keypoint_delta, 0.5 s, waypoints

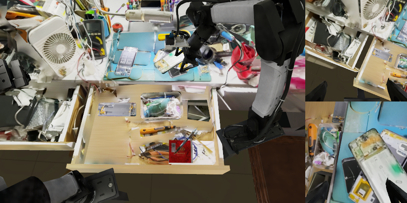R 74 657 520, -52 84 -16, -12 11 99, 89. L -394 409 274, -17 87 46, 94 1 33, 92. Camera 714, -5 89 46, 100 6 0

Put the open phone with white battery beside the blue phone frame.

R465503566575510474469491443 L500500500
